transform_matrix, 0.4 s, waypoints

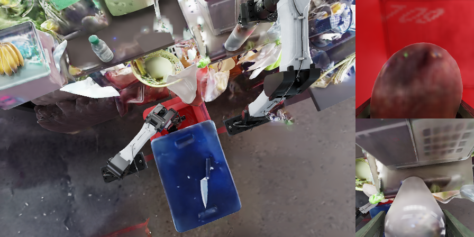R 343 -385 169, 27 6 -96, -19 -98 -11, 77. L 172 36 -566, 3 -17 -98, -100 1 -4, 89. Camera 4 -1 867, 13 -1 -99, -35 -94 -4
right matrix: 0.943 -0.188 0.274 0.343 -0.211 -0.976 0.057 -0.385 0.257 -0.112 -0.960 0.169; gripper: 0.077
left matrix: -0.016 -0.999 0.033 0.172 -0.985 0.010 -0.172 0.036 0.172 -0.035 -0.985 -0.566; gripper: 0.089

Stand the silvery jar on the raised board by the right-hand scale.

right matrix: 0.940 -0.194 0.281 0.345 -0.215 -0.976 0.045 -0.389 0.265 -0.103 -0.959 0.167; gripper: 0.036
left matrix: -0.010 -0.999 0.030 0.168 -0.987 0.006 -0.158 0.038 0.158 -0.031 -0.987 -0.579; gripper: 0.070
